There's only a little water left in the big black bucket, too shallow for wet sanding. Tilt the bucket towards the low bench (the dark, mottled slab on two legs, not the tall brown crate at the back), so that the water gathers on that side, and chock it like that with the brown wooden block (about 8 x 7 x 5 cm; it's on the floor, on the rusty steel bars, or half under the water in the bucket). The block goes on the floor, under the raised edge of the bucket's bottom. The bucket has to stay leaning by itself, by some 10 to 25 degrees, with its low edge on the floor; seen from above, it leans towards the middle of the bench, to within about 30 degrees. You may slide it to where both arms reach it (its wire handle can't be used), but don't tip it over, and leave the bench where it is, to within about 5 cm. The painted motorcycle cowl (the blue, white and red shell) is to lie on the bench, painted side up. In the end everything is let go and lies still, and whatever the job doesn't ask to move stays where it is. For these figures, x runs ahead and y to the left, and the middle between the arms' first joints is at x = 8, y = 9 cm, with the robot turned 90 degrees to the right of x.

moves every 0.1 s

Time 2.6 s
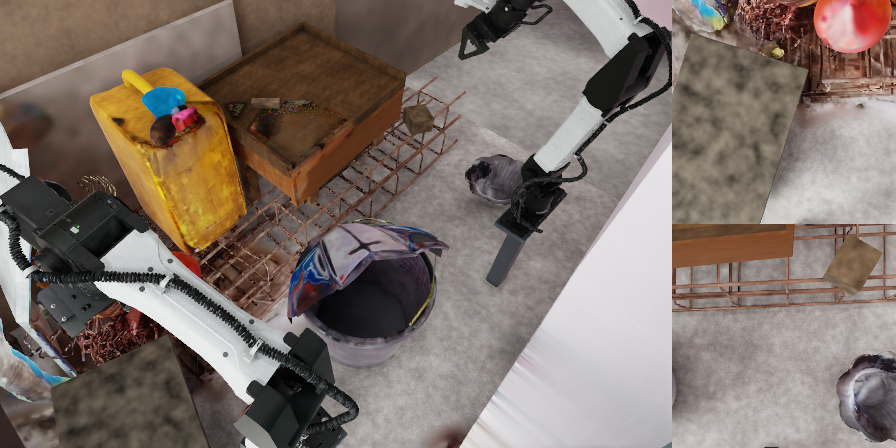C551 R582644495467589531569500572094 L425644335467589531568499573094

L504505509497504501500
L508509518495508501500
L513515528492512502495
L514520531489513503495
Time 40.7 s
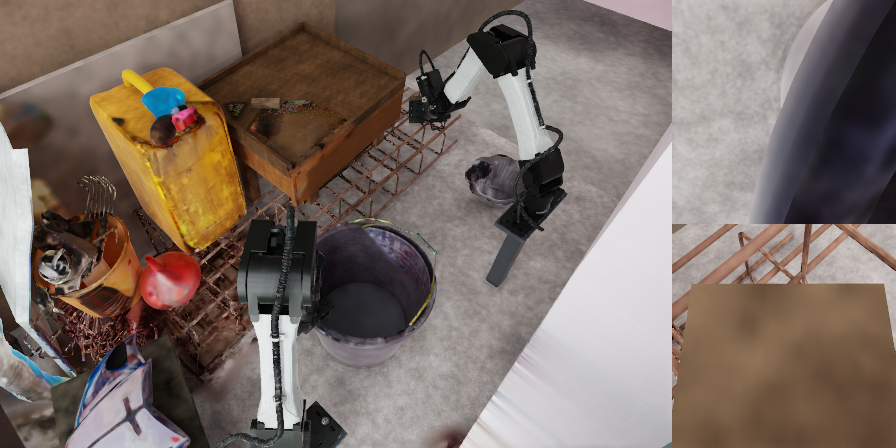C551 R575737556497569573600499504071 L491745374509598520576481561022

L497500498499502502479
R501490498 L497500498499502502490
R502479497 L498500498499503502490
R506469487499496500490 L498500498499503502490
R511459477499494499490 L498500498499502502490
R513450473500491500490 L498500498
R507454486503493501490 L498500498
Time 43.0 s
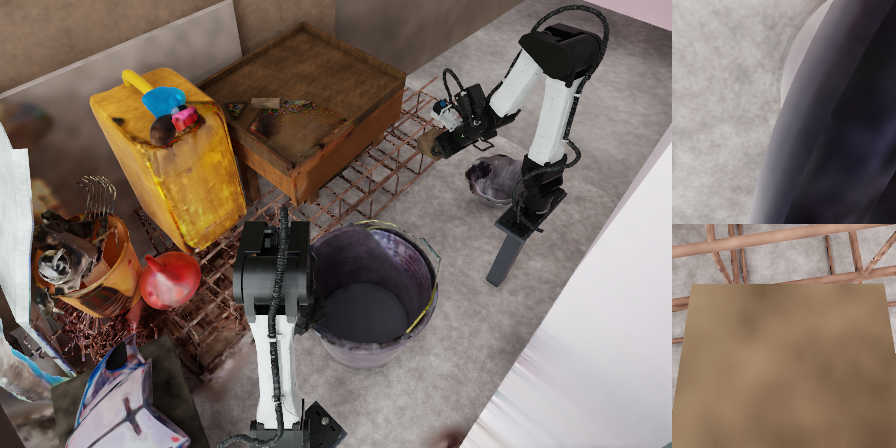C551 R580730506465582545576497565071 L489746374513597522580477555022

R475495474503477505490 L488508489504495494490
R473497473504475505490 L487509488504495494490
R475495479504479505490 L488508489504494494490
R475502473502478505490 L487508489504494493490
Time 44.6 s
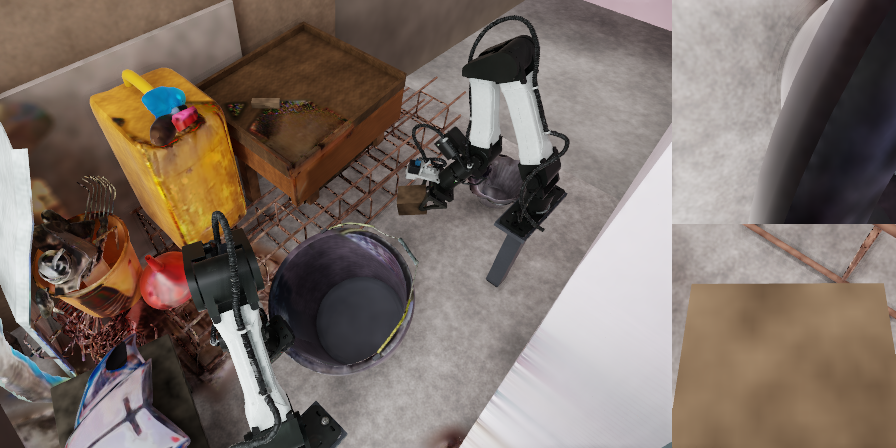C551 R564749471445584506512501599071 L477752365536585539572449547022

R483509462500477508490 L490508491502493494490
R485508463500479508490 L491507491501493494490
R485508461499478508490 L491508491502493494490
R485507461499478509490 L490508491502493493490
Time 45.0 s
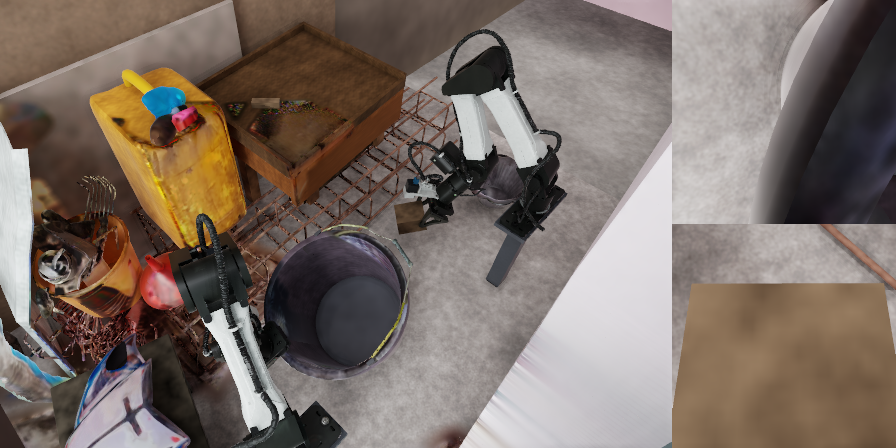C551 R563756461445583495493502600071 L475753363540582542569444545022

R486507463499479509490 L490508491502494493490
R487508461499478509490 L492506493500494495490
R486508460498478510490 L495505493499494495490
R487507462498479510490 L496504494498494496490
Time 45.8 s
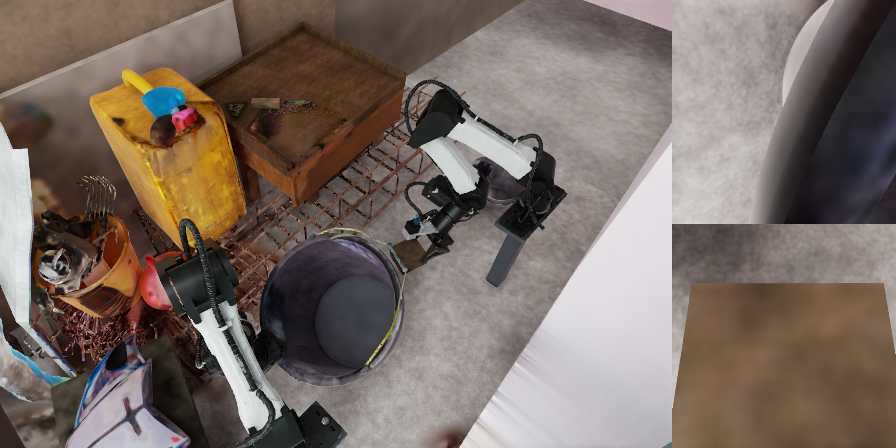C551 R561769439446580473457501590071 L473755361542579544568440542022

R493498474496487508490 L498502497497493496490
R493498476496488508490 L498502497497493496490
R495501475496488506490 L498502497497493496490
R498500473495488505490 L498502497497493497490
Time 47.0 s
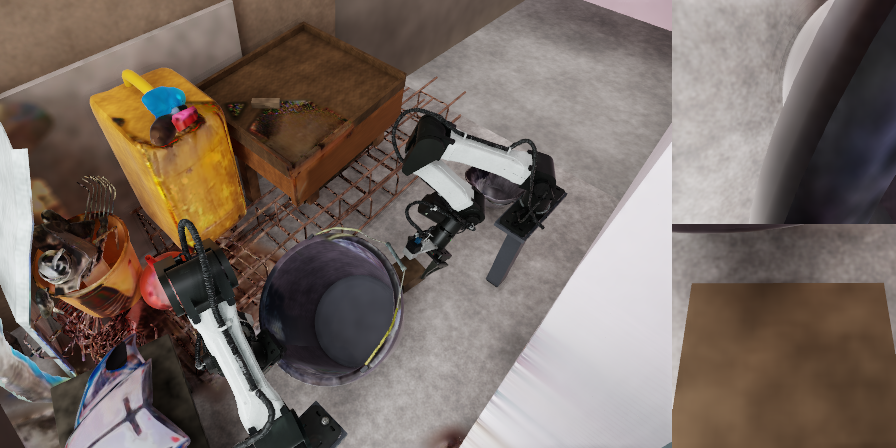C551 R559774429447577464443498582071 L473755360543579545567439543022

R500494487495494503490 L497501500498494497490
R500493488495495503490 L497501500498495498490
R500493489495495502490 L498501500499496498490
R500493489495496502490 L499501499498496498490
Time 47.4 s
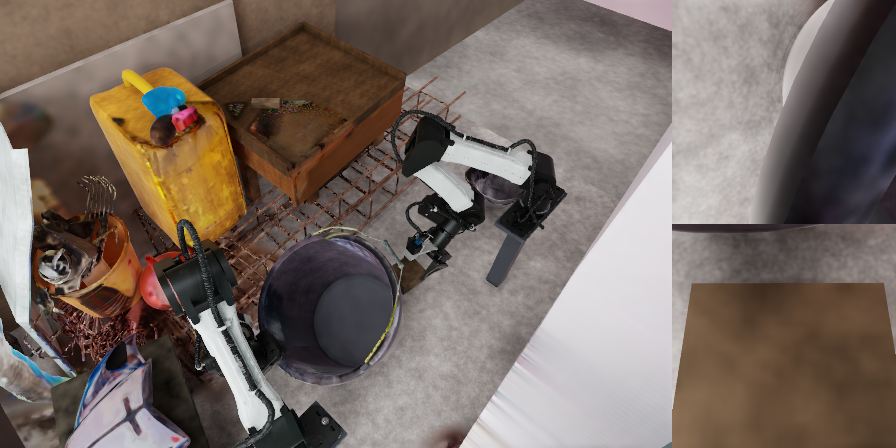C551 R558774429447577464442498582071 L473755360543579545566439545022

R501493489495496502490 L499501499498496498490
R501493490495496502490 L499500500498496499490
R501495493496497501490 L499500499498497499490
R502496496 L499500500499497499490
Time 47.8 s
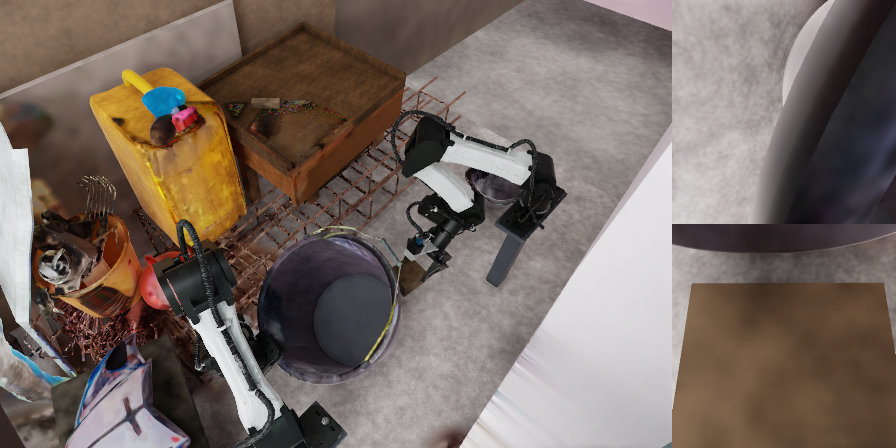C551 R558773426447574459440501580071 L473755360542579545564439546022

R502498498 L498500501
R501499500
L498500501
hold
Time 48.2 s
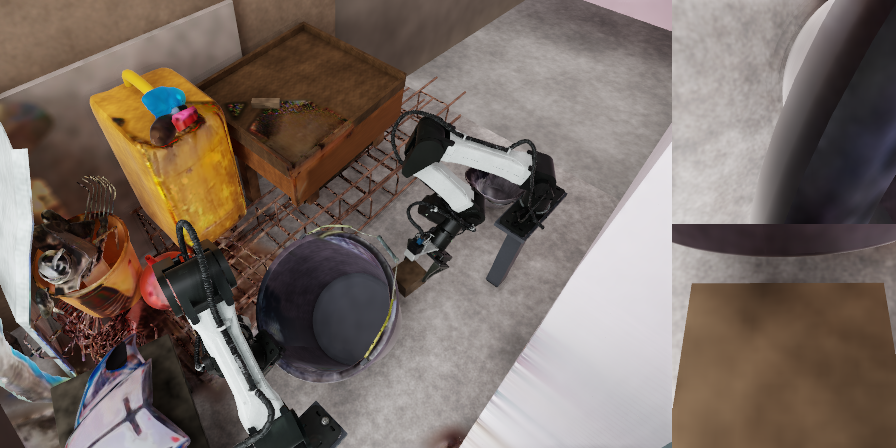C551 R558773426447573458439501579071 L472756360542579545563439548022

hold
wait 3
R498507499500500501490
R497514498499500502490
R495527496498500504490
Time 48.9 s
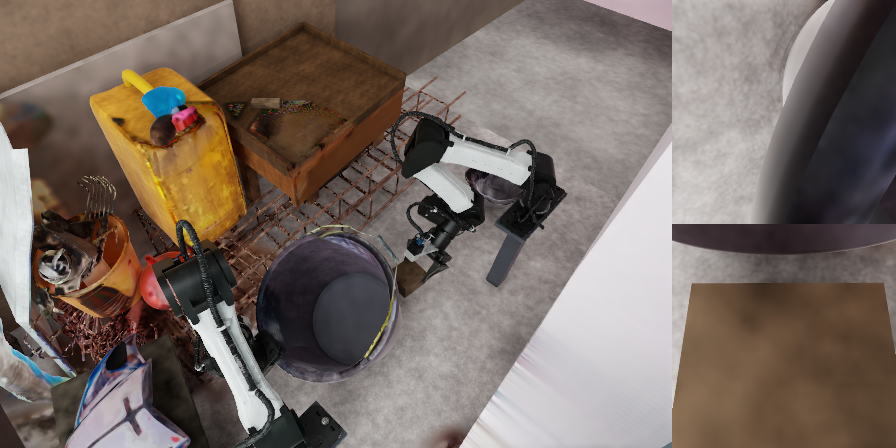C551 R558774426446573458439501579071 L472756360542579545563439548022

R494538494497500505490
R491538490496500505490
R487531488496501505490
R486518490496501505490
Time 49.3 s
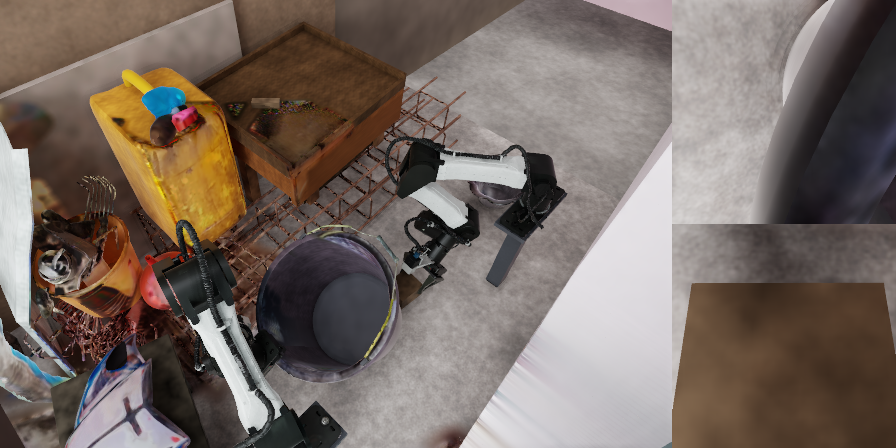C551 R556786423445571455437501578071 L472756360542579545563439548022

R485511490497502504490
R486509491497503503490
R488509491498503502490
R490510494499503501490
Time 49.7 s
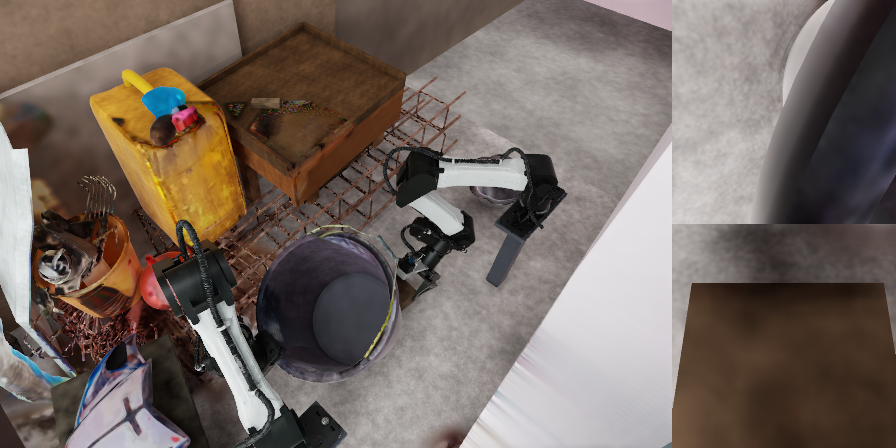C551 R552788419444568452436501577071 L472756360542579545563439548022

R493511497500504500490
R493512499501504500490
R496513500501504499490
R498515501501504499490
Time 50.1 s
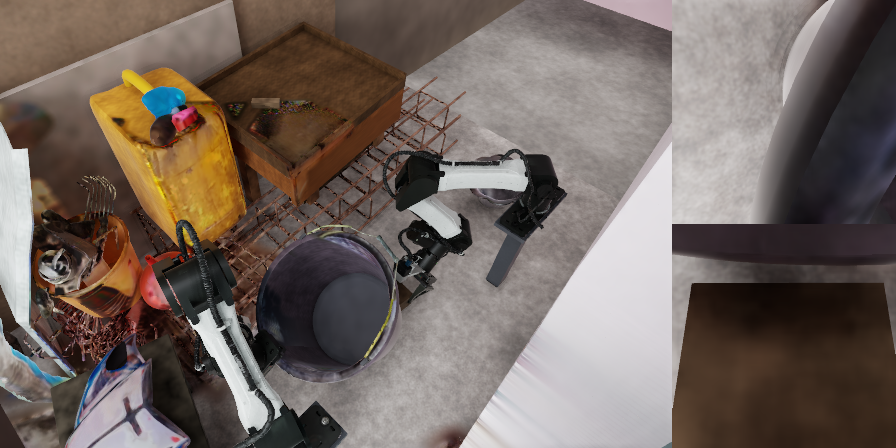C551 R549789418443566452436501577071 L472756360542579545563439548022

R500517502501505498490
R501518502501505498490
R503515502501504498490
R502512502501504498490
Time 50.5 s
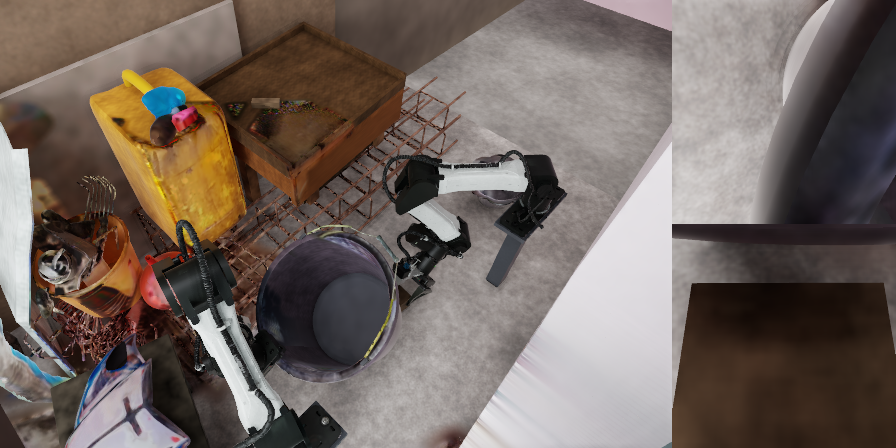C551 R549791417443566452436501577071 L472756360542579545563439548022

R502510503501504498490
R502509503501504498490
R502509503501504498490
R502509503501503498490
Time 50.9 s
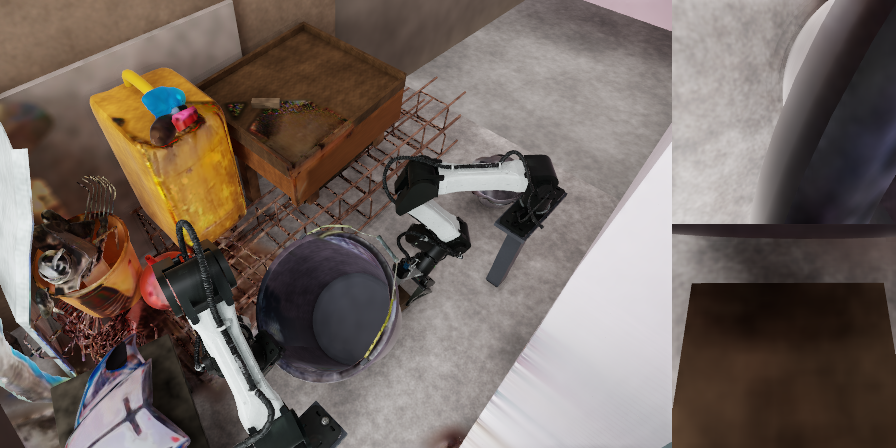C551 R549792417442567453437501578071 L472756360542579545563439548022

R503508503501503499490
R502505502
R501503501
hold
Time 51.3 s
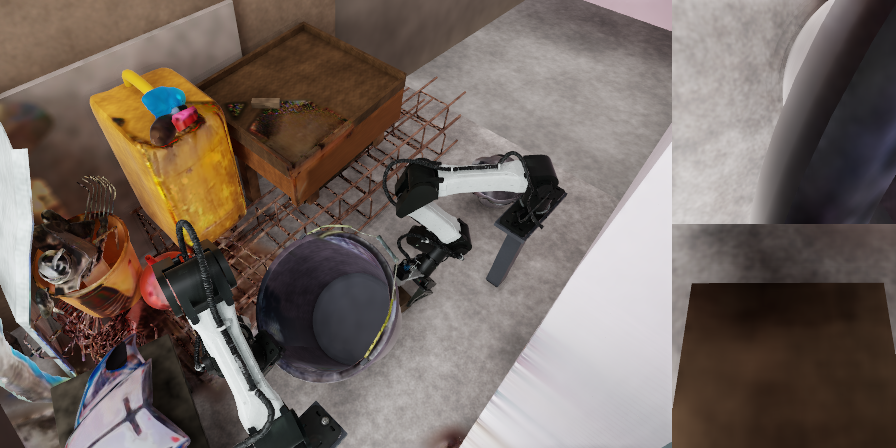C551 R550793418443568454439502579071 L472756360542579545563439548022

hold
hold
hold
R499500501501500500525
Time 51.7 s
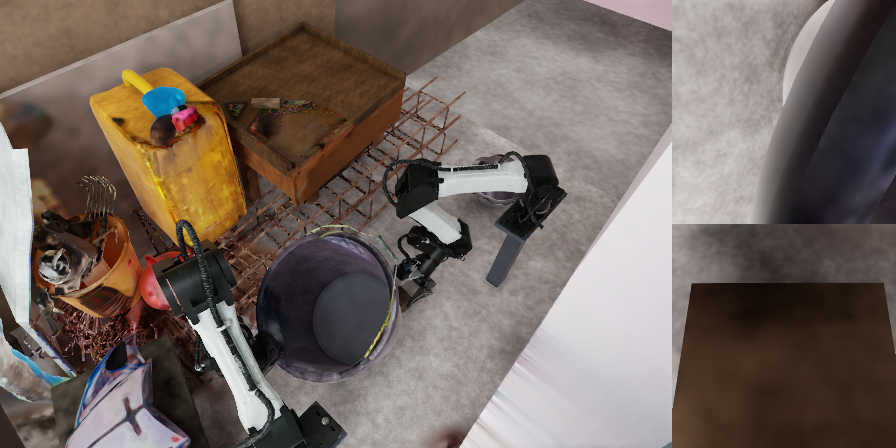C551 R550793418442568454439501579073 L472756360542579545563439548022

R499500501501500500525
R500500501500500500519
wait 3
R506495503
R510490507
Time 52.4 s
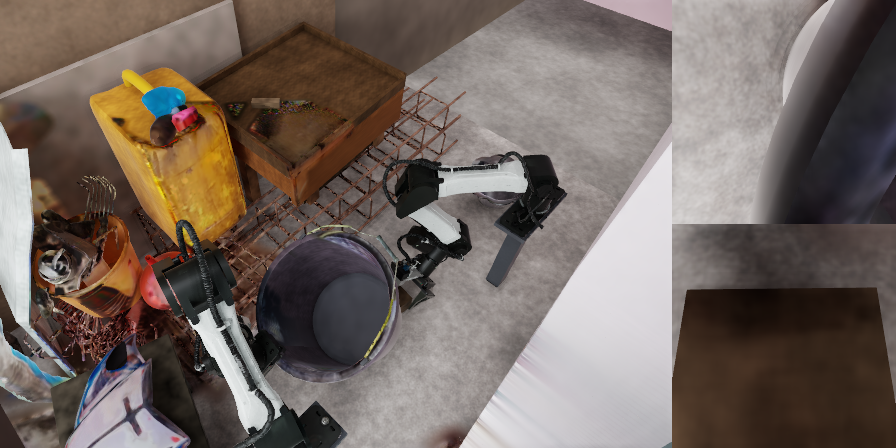C551 R550793418442568455439501580093 L472756360542579545563439548022

R517482510
R519473514
R514462514501497501500 L500499502
R507453513502496503500 L501498502500501502490
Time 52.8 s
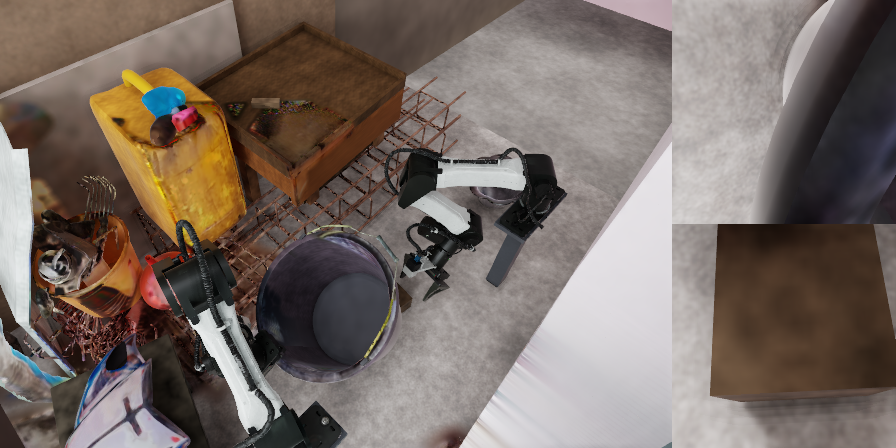C551 R560788423445572457443505582093 L472756360542579545563439548022

R498459508502495505500 L500498503
R500460506503495502500 L502496504499501503490
R506461504504495498500 L504494505499501504490
R509461504504496495500 L504493506498501505490
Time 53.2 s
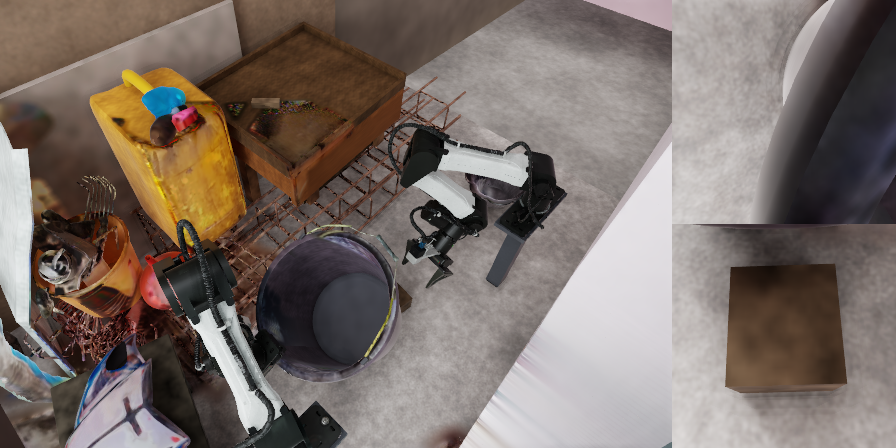C551 R560775426445572459440501580093 L473755360542579544563439549022

R508466506504497495500 L506490508497501507490
R511475507504498493500 L507489509496501508490
R514486505503499492500 L506491508497501507490
R513494503502499493500 L506490508497500507490
